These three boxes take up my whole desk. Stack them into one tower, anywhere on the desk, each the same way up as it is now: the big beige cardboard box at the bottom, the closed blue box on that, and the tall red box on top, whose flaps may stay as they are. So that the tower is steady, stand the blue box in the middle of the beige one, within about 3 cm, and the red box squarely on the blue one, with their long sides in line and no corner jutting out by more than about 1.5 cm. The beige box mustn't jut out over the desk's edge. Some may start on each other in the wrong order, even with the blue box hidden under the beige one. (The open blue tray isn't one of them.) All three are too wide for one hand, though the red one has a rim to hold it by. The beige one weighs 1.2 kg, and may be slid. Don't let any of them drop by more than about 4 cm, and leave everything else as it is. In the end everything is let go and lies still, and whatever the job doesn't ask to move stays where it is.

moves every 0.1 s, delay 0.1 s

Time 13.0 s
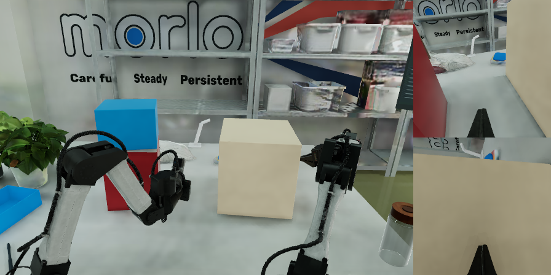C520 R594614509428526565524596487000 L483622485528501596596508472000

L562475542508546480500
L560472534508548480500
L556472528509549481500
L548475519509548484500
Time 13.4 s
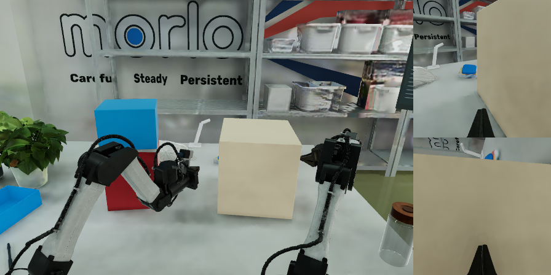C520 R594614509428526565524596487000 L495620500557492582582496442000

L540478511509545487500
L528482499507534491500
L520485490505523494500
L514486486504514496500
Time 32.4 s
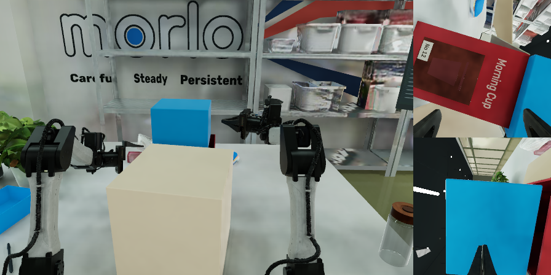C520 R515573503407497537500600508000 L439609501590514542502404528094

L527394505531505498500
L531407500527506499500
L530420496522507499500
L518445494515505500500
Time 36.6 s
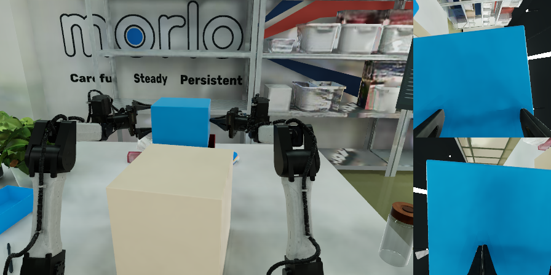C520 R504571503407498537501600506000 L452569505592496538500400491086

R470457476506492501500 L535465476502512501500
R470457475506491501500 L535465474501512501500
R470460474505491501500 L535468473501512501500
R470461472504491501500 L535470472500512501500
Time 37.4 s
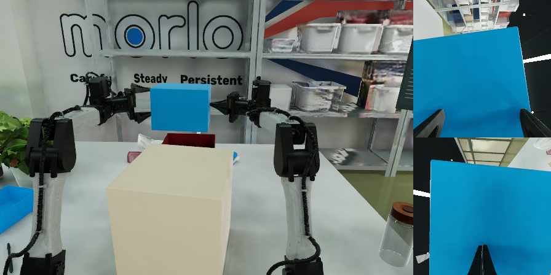C520 R504558504408499540501600505000 L452556505591497541500400493086

R473465450507491501500 L534473448504513500500
R474463444509491502500 L534475444505514500500
R475464440510490502500 L534483445504514500500
R476468440509490502500 L533488449503514500500
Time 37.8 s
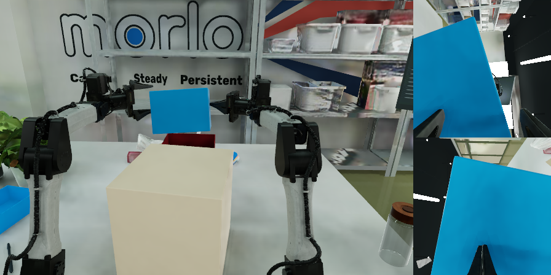C520 R504556499409500542501600503000 L452552499591497542501400492086

R476473443509490502500 L532489450503513500500
R477476444509490502500 L531487448504513500500
R478478443509490502500 L530487445505513499500
R479478442509491502500 L530486443505513499500
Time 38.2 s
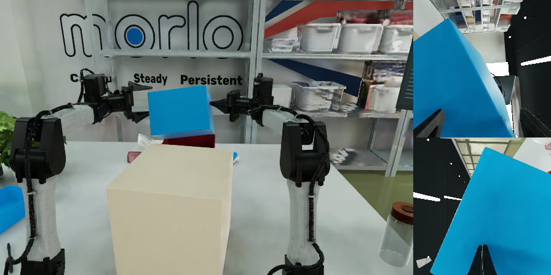C520 R504554492410500543501600503000 L453553492590498544501400494086

R480479441509491502500 L529485441505513499500
R481479440509491502500 L529483441506513499500
R481480440509491502500 L528483440507513499500
R482483441509491502500 L527482439507513499500
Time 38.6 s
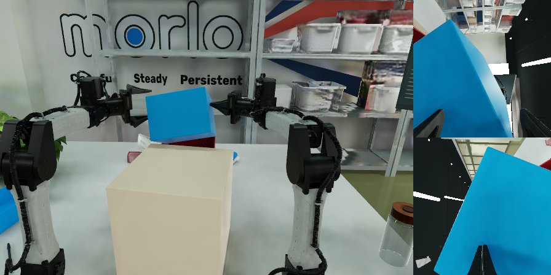C520 R504553483410499544501600504000 L453554485589499545501400496086

R483486442508491502500 L525481438508513499500
R485489443507492501500 L526484436507514499500
R486492444506493501500 L527489434505515499500
R487494445505493501500 L527493434504516499500
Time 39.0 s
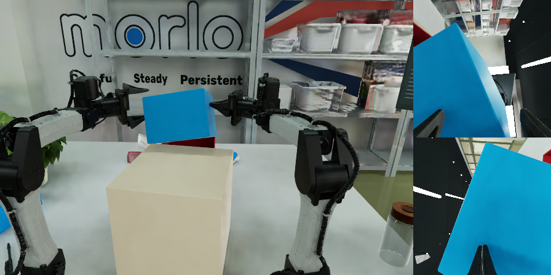C520 R504550471410497544501600508000 L453551474587497550502400491086

R488496444504493501500 L527496434502517499500
R489498444503494501500 L527498434501517499500
R489500443502494501500 L527500433500517499500
R490502443501494501500 L526501432499516499500
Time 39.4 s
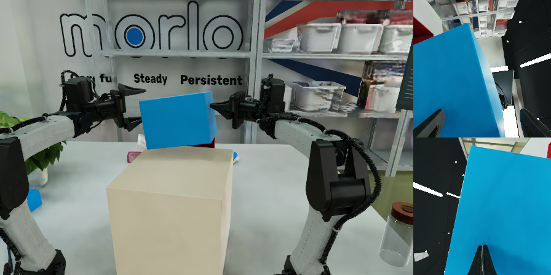C520 R504548459411495545500599511000 L453549463586495551502401488086

R490506444500494500500 L525503432499516499500
R491510447499494500500 L524503433498516499500
R492514449497495499500 L523503434499516499500
R493518452495495499500 L522502435499516499500
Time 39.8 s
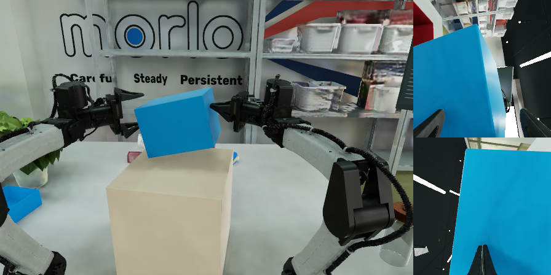C520 R503545446411491545499599516000 L454550451585495552502401489086

R494520455494496498500 L521500436500515499500
R494524457493497498500 L520500436500515499500
R494530462492497497500 L518503440500514498500
R495536466491498497500 L517507444500513498500
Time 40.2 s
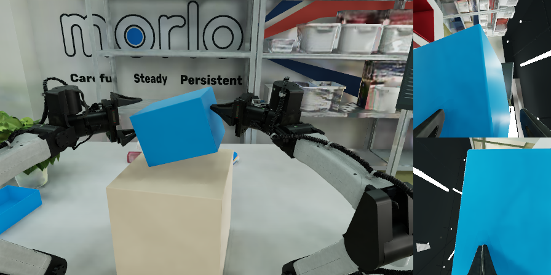C520 R504543431411488545496598519000 L455551438585496552502401489086

R495543476491498496500 L516514454500513498500
R494551487491499495500 L515522465499513499500
R493556496490499495500 L515529475498513500500
R492557500490498494500 L516532482497513500500
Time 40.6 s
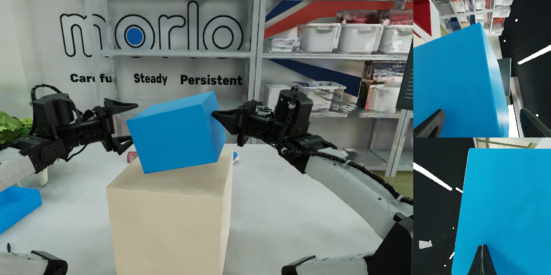C520 R504546422412485546494598521000 L455553428585492553500401486086

R491558502489497493500 L516532486495512501500
R490556502487496493500 L516533489492512502500
R489556501487495492500 L517534490491513503500
R491548501487495492500 L515529492491512502500
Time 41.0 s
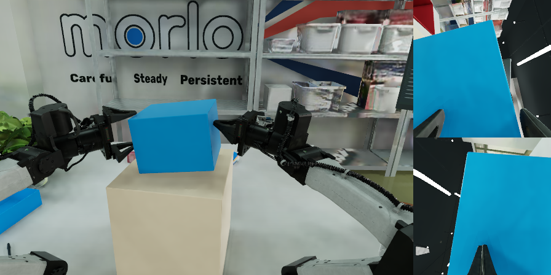C520 R506553425416485552495598520000 L454556427583490555499401484086

R492541500488495493500 L514526494491511503500
R493536499488495493500 L512524495490510503500
R495534499489496494500 L510523497490509503500
R497531500490496495500 L508523498490508502500
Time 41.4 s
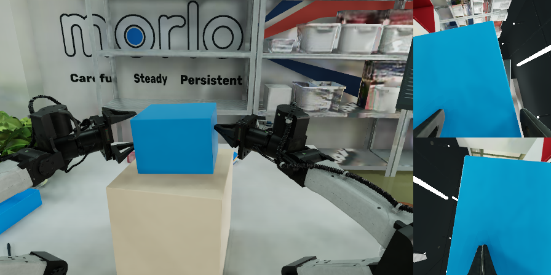C520 R506556426417490554498599515000 L454557427583490555499401484086

R499527500492497496500 L506523499491507502500
R499521499495497497500 L506523499491507502500
R499519499495497498500 L507522499491507502500
R499518499496497498500 L507522499491506502500
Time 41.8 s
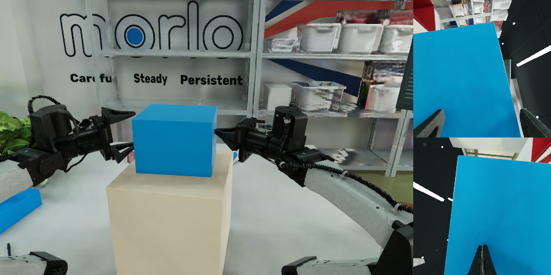C520 R506558427416493555499599512000 L454557427583490555499401484086

R498517498496497498500 L507522499491506503500
R498517498496497498500 L507522500491506503500
R498517498496498499500 L507522500491506503500
R499516499497498499500 L507521500492505502500
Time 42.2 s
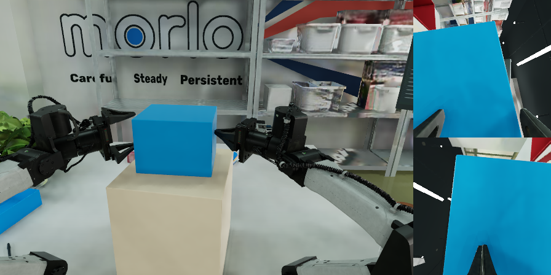C520 R506559427416494554500599511000 L454557427584491554499401485086

R499513498497498499500 L506520501492504502500
R499506496 L506519500493504502500
R498502495 L506516500494504502500
R498502495 L505510499496503502500
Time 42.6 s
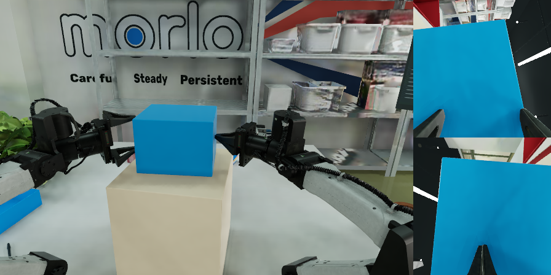C520 R507562428417496555501600509000 L454560427584493553499401488086

R497501495 L505508499497503502500
R497501495 L504508499497503502500
R497500496 L504507499497502502500
R497500496 L504507499497502502500
R497500496 L504507499498502502500
R497500496 L504507499498502502500
R497500496 L504507499498502502500
R497500496 L504506499498502502500
R497500496 L504506499498502502500
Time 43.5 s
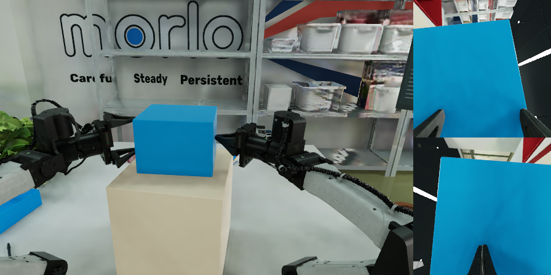C520 R507563428417496555501600509000 L454561427585494553499400490086

R497500496 L504506499498502502500
R497500496 L504506499498502502500
R497500496 L504506499498502502500
R497499496 L504506499498502502500
R497499496 L504506499498502502500
R490501491 L509507494498509502500
R483503486499499499500 L514507488498516502500
R482502484499497499500 L516506485499518502500
R481502483500492499500 L519504481500520502500
R484499479501488499500 L521503474501519502500
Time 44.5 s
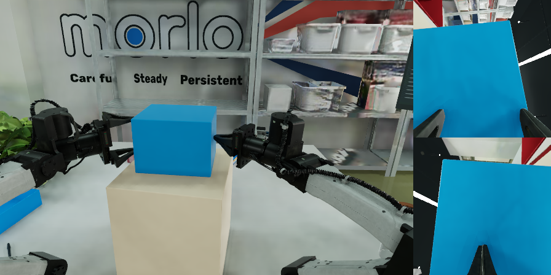C520 R506562427420496560501600508000 L453561428585494552499400491086

R484496474503486500500 L520500469502518501500
R484496470503485500500 L520500465502517501500
R484497467503484500500 L519501461501516501500
R483498466502483500500 L518502458501515502500
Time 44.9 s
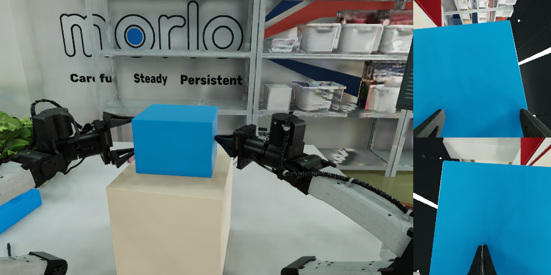C520 R507562425422495562500600508000 L454561427585494552498400490086

R483498466502483499500 L518502457501515502500
R483498467502483499500 L518503457501516502500
R483499467502483499500 L518503458501516502500
R483502473501484498500 L517506465500515502500
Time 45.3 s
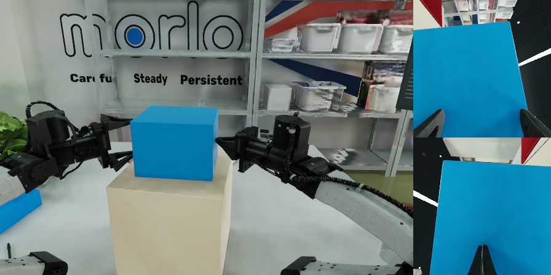C520 R507562421421495561500600508000 L454560421584494554498400491086

R483505479500486498500 L516509473499515503500
R486505485500488498500 L513509480499513503500
R488504488500490498500 L511508483499511503500
R489503489500491498500 L510508485499510503500
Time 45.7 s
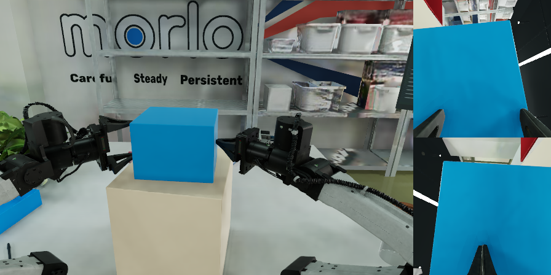C520 R507562419421495561500600508000 L454561419584494554499400491086

R491502490501492498500 L507507486499509502500
R494502492501493498500 L505507488499508502500
R496501494501494499500 L503506489499507502500
R497501494501494499500 L502506490499507502500
R497500494501494499500 L502505490499506502500
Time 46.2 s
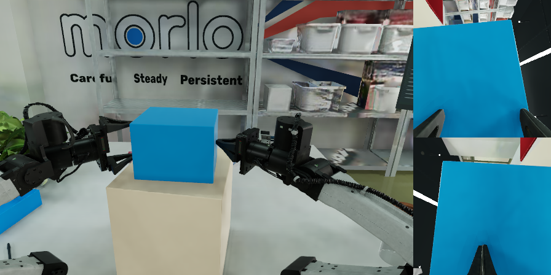C520 R507563419420496560500600508000 L454561419585495553499400491086

R497500494501495499500 L503504491500505502500
R497500495501496499500 L502503491501504501500
R497500495501496499500 L502502491501504501500
R497500495501496499500 L502502492501504501500
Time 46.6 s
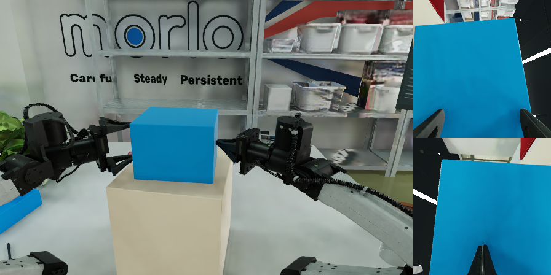C520 R507563419419496559501600508000 L454562419585495552499400492086

R497500495501496499500 L502502492501504501500
R497500495501496499500 L503502492501504501500
R497500495501496499500 L503502492501504501500
R497500495501496499500 L502502492501504501500
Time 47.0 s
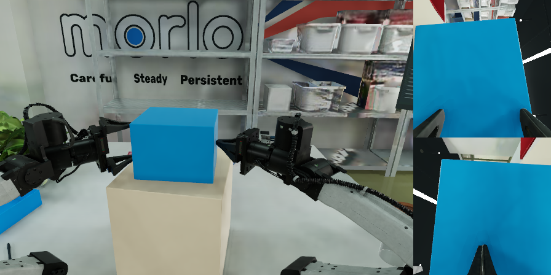C520 R507563419419496559501600508000 L454562419585495552499400492086

R497500495501497499500 L502502492501504501500
R497499495501497499500 L503502492501504501500
R497500496501497499500 L503502492501504501500
R497499496501497499500 L502502492501504501500
R509500497501498499500 L491501495501503501508
R521500498500499500500 L480500498500501500508
R532505508502502500500 L473493506500501498505
R541506520505508502500 L469478513502500494500
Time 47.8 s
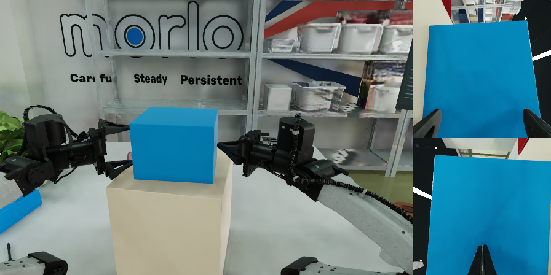C520 R511566419418498557502600506000 L450566421586500551501400499093

R544511534507507501500 L473469529509503496500
R544511543510505500500 L479465545516506499500
R542504552512500499500 L483468557524507503500
R537501557513495497500 L484466559532506506500
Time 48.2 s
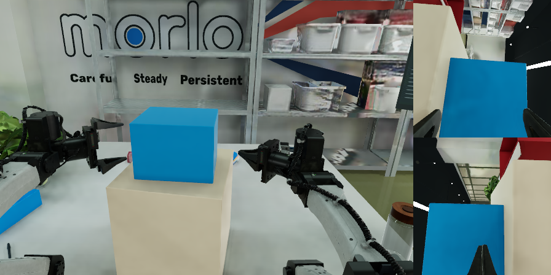C520 R525575431423501564503600502000 L443568435587502549497400509094

R529499561515492495500 L484468556538504508500
R524499564518492494500 L484472557542502510500
R516497566523494492500 L486480557542501510500
R512493570529496491500 L487490559540499509500
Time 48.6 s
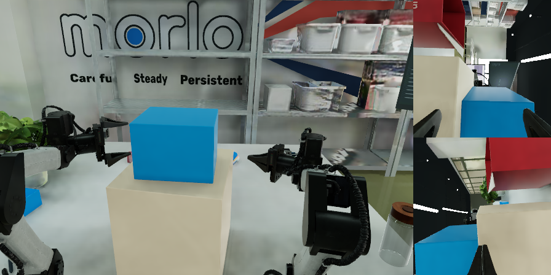C520 R534590454415504552501600494000 L440576459592500539500400499094

R505495571533498491500 L489499558537498508500
R498503573533499492500 L490504558536498507500
R490511570533500493500 L494508557534497506500
R486514570533502494500 L497512556532497504500
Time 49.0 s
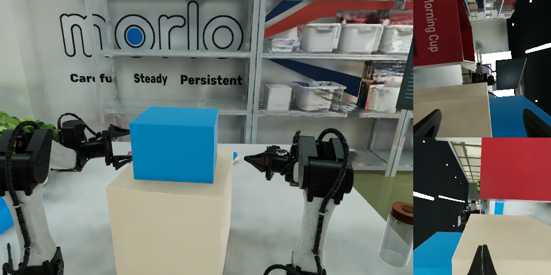C520 R532600474410501543505600508000 L439590477594498533503401487094

R482516568535504496500 L501516554529497503500
R479517568536505497500 L506519553527498501500
R477518566537505499500 L512520552526499500500
R477518567537506502500 L514521552524499499500
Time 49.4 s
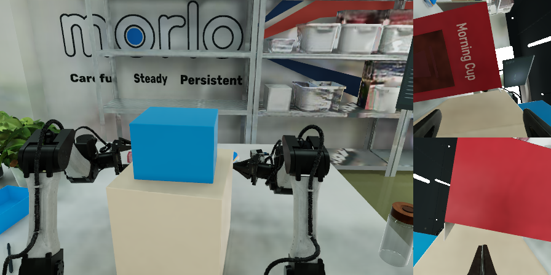C520 R523613488406497533506597525000 L442606490596497529503402480094

R483510562534507503500 L518519553525499497500
R489503557530507505500 L520517553526498496500
R500490541523509505500 L520509547528498496500
R507482530517511505500 L519501540529497496500
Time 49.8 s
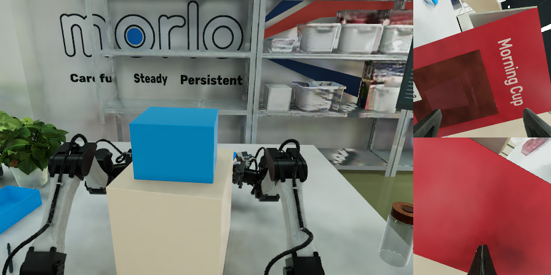C520 R513624502404491525504588547000 L450623504598493521499405470094

R511481521510511505500 L509486528525494496500
R511483520508511505500 L500477519520493495500
R511483521507511505500 L494473513516491495500
R511484521507511505500 L493474514514491495500
